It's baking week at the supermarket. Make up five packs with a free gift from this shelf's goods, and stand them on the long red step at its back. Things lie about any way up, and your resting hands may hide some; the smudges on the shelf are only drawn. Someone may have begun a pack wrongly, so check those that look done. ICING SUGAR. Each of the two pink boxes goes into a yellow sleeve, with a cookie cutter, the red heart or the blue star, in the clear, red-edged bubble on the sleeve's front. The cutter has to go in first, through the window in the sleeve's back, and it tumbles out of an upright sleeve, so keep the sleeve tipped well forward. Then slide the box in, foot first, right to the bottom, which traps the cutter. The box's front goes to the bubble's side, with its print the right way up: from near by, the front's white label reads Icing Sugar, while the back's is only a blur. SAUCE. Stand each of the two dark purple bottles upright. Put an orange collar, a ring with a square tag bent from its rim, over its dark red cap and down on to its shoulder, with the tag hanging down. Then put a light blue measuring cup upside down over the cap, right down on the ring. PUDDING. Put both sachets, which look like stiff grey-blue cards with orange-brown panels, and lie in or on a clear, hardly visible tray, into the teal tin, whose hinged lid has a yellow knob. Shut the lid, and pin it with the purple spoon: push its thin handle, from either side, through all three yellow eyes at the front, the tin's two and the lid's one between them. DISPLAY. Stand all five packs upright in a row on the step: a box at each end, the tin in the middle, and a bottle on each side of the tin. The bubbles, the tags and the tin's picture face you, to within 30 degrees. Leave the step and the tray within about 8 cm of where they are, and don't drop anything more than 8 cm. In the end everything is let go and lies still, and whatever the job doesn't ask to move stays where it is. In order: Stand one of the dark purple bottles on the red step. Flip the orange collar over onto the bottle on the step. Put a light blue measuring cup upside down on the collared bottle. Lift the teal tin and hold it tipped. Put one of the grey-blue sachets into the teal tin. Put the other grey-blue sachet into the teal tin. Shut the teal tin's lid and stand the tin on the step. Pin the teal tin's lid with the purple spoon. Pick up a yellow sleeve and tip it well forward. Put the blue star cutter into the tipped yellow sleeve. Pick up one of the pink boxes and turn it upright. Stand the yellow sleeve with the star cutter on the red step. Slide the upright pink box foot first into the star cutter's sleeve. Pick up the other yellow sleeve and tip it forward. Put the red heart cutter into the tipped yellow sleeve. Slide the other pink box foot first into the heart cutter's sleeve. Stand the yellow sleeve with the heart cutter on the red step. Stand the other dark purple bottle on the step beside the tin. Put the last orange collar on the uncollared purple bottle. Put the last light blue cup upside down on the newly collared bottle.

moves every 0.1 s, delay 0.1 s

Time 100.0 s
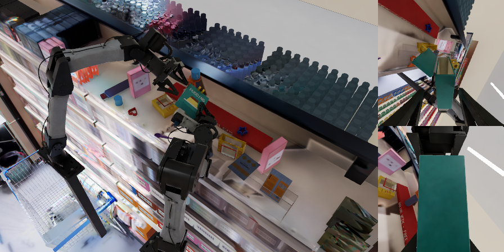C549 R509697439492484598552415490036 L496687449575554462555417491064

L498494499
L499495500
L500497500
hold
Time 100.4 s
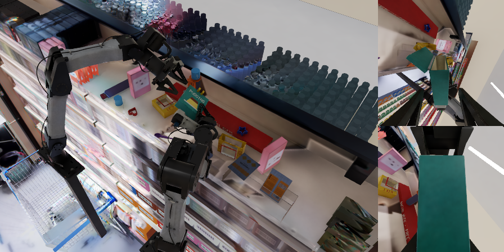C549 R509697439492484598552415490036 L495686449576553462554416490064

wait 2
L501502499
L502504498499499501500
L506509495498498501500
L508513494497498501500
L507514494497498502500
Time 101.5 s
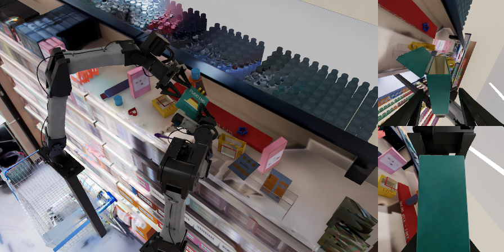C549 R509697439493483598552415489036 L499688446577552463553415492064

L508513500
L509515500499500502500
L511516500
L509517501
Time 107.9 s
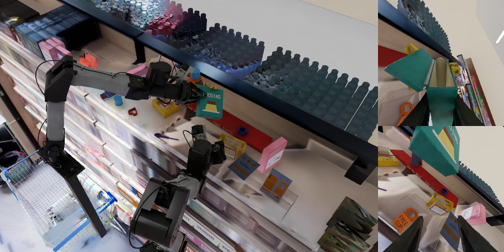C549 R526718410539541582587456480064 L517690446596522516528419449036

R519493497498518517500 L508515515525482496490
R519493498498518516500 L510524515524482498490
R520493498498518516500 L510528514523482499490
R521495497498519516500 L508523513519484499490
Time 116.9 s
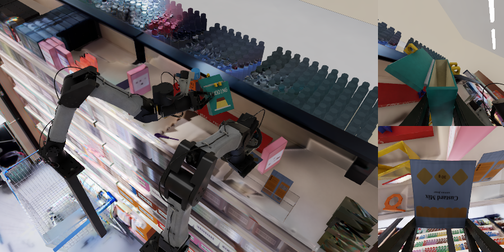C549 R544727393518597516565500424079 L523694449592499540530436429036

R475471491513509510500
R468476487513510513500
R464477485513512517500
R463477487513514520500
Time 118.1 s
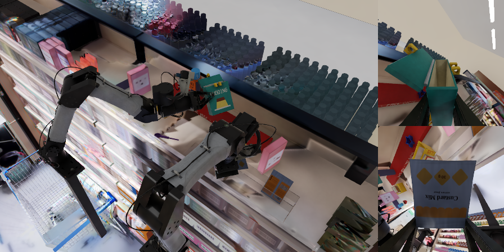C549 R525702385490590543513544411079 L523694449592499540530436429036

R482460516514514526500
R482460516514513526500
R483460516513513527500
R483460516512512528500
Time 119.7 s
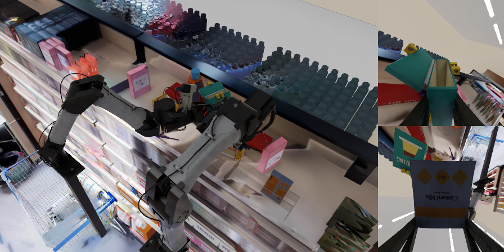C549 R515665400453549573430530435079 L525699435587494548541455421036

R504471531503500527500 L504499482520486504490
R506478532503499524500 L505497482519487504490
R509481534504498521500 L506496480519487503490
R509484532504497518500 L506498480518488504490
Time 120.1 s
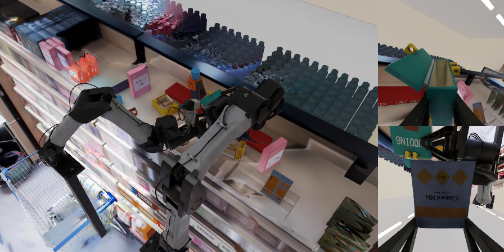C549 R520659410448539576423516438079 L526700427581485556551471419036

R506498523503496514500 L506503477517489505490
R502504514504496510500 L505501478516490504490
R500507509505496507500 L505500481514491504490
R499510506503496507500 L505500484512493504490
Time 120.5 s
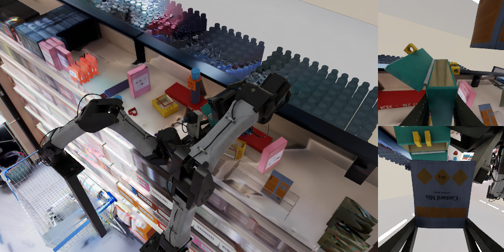C549 R524661415446536576422512439079 L527702420577479560558485420036

R497506504503496507500 L504498488509494503490
R497503503504496506500 L504497490507496501490
R497503503504496506500 L504496490506497499490
R497502503504496505500 L504497489505498498490
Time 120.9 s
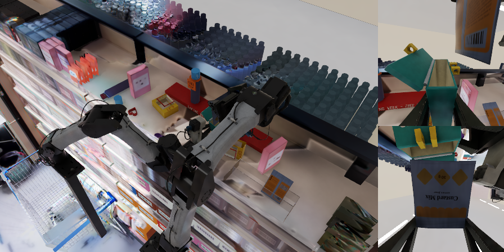C549 R524665416446536576422511439079 L528702417574475562562491422036

R497502503505496505500 L505498487505499498490
R497502503505496505500 L505499486505499499490
R496502502504496505500 L505498487504499499490
R495497501505496505500 L504497490503499499490
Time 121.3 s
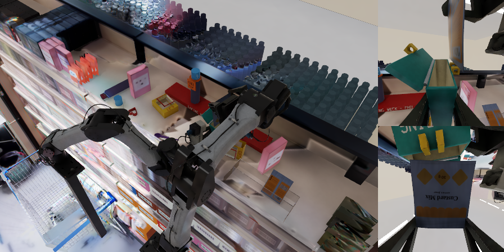C549 R525668417445536576422511439079 L528703414573472562563493423036

R495496501505496505500 L503497493
R494495501505496505500 L503497495
R494493501505495505500 L504497496
R494493500505495505500 L504498496
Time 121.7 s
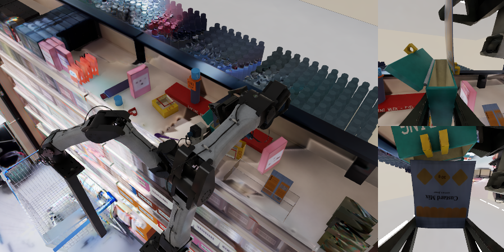C549 R525668417445536575422510438079 L528702414572472563564493423036

R494492500505496505500 L504497496
R496493502505496503500 L502498496
R497495502503497503500 L502499496
R499497502502498502500 L501499497
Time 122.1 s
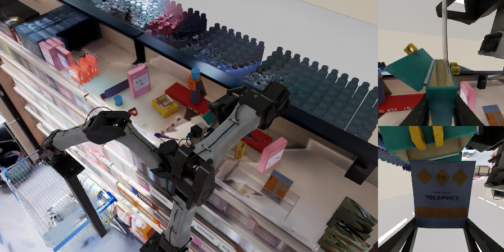C549 R524666417442532575423510437079 L529702413572471563564494423036

R501499502 L501499498
hold
hold
hold
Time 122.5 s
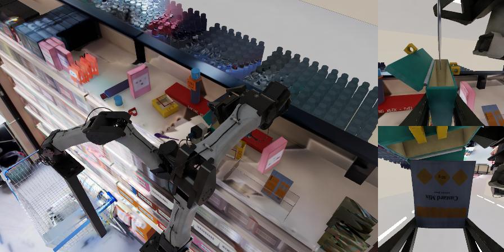C549 R524666417441530575424510436079 L529702413572471563564494423036

hold
hold
hold
R500502500
hold
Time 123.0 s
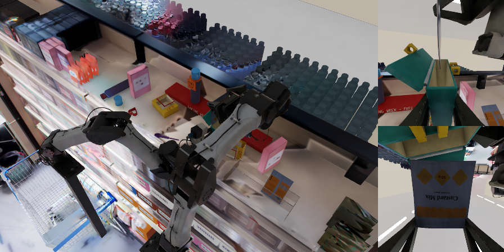C549 R524666417441530575424510436079 L529702413573471562564494423036

R500505500
R501508501
R502511502
R502515501
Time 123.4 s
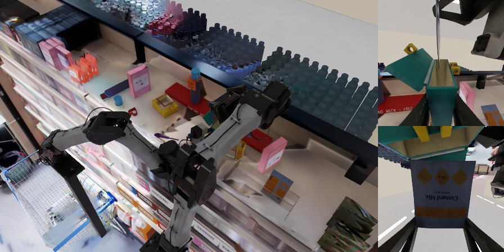C549 R524667418441530575424511436079 L529702413573471562563494423036

R502515501
R502515501498499501500
R502511501
R502510502
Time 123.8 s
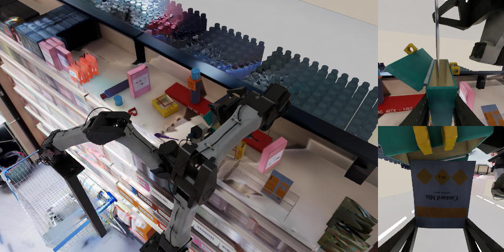C549 R525670418440530574424509435079 L529702413573471562563494423036

R503505503
R504500503
R505498503
R505498504
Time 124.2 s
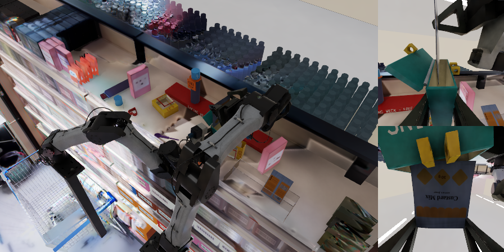C549 R526671419440531574425509435079 L529702413573471562563494423036

R505499503
R504500502
R504502502
R504505501
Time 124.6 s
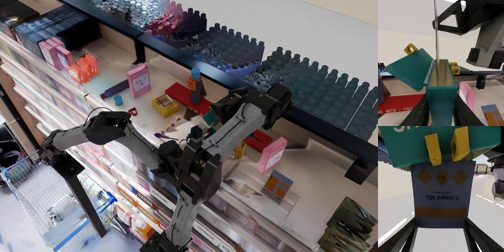C549 R526670420440531574425508435079 L529702413573471562563494423036

R504507501
R504510501
R504511501
R505512501
R505514501
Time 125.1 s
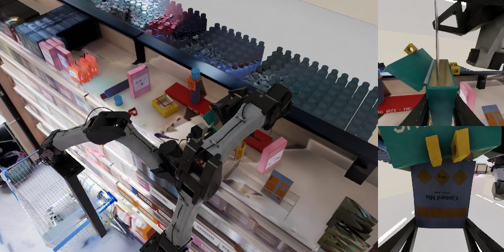C549 R526671420439530574425509435079 L529702413572471562564494423036

R505513501
R505513501
R505512500 L500499498
R505511500 L500499498
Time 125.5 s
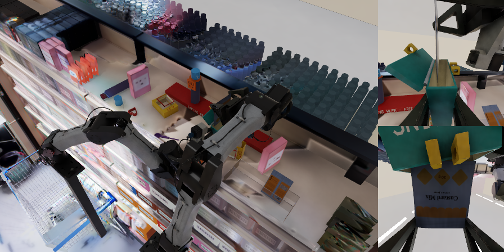C549 R526671420439529574425509434079 L529702413572471562564494423036

R505511500
R505511500
R505510500
R505507500 L500499498
R504505500 L500499498
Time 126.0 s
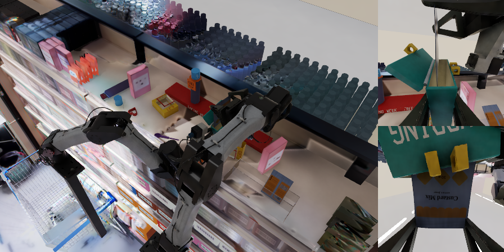C549 R526673420439529573425509434079 L529702413572471563564494423036

R504504500 L500499498
R504504500 L500499498
R503502499 L500498498
R503502499 L500498499
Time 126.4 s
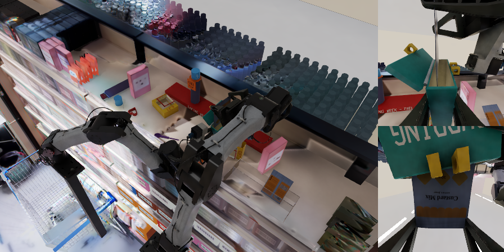C549 R527674420439529574425509434079 L529702413573471562564495423036

R503502499 L500498499
R503502499 L500498499
R503502500
R502502500 L500498499
R502502500
R502501500
R502501500
L499498499
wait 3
R499504497501501497500
R496506495503500496500
R494508493505500493500
R494506492507500490500 L500498499
R492504491509500489500 L500498499
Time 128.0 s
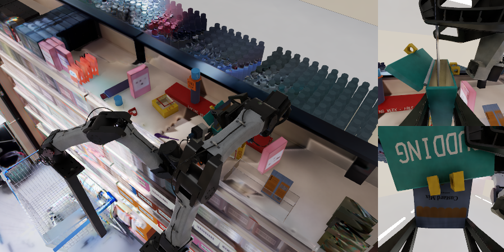C549 R527678419441530575426516435079 L529703413572471563564495423036

R492503490509500489500 L500498499
R495507493507500492500 L500498499
R496509496505499496500
R496506498504499498500
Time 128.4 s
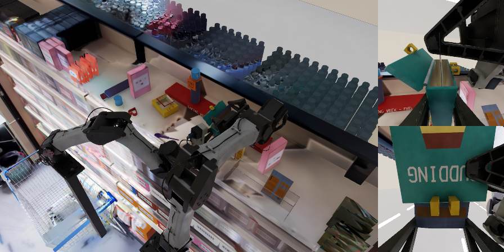C549 R527684418445531578427527438079 L529702413572471562564494423036

R496504499503498499500
R495502499503498500500
R495501500503498501500
R495502500502498502500
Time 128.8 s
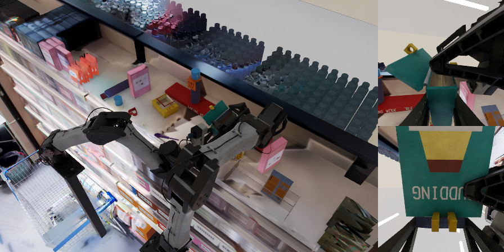C549 R528687418446532578428531438079 L529702413572471562564494423036

R495501501502498503500
R495502501502498503500
R495503502502498503500
R495502502502498503500
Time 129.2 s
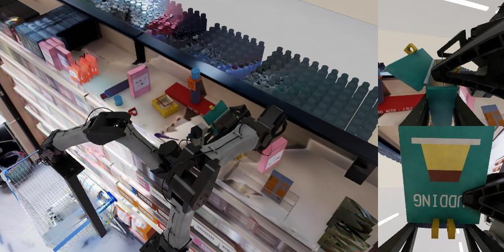C549 R529689418447532579427531439079 L529702413572471562564494423036

R494500502502497503500
R494499502502497503500
R494499502502497503500
R493499502502497502500
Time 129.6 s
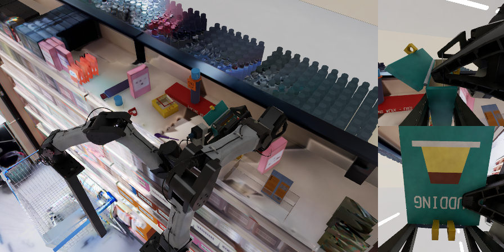C549 R529690418447531579427531439079 L529702413573471562564494423036

R493499502502497502500
R493499502502497502500
R493499502502497502500
R494499502502497502500
R494499501
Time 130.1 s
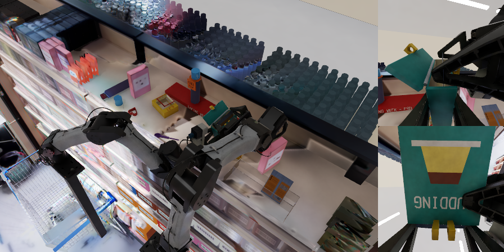C549 R529690418446530579427530439079 L529702413572471563564494423036

R494499501
R495499501
R496499500
R497500500
R498500500
R498500500
hold
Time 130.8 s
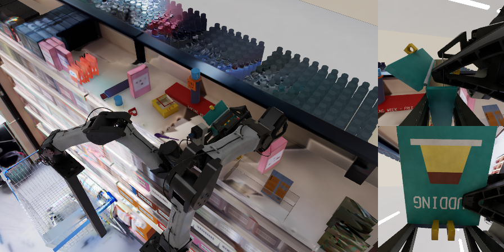C549 R529689418445529579427531438079 L529702413572471563564494424036

hold
hold
R499500500499500500514
R499500500499500500514
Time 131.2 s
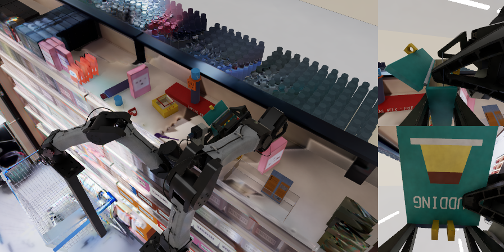C549 R529689418445528579428532438083 L529702413572471563564494423036

R499500500499501500509
L500500502
hold
hold
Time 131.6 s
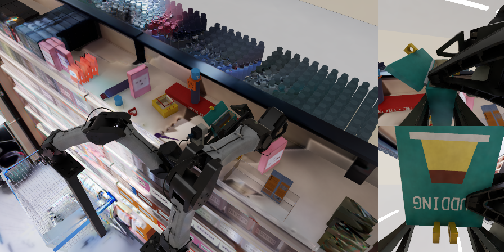C549 R529689418445527579428532438092 L529702412572471562564494423036

hold
hold
hold
hold
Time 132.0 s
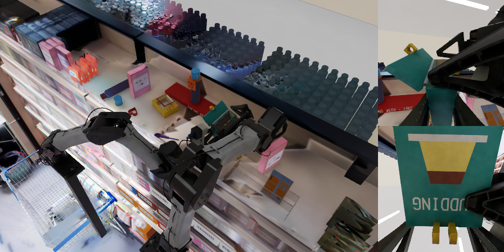C549 R529689418445528579427531438092 L529702412573471562564494423036

hold
hold
hold
hold
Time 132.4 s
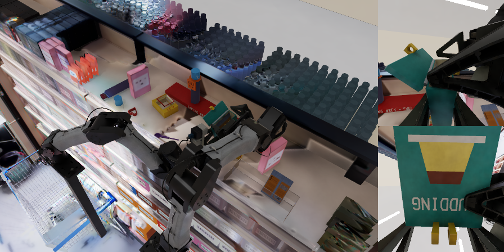C549 R529689418446529579427531439092 L529702412573471562563494423036

hold
R498491499
R496483498
R493470497501500499500
R491455496504500497500 L499500502
R490443493508498494500 L498501504
R488435491510495491500 L498502505
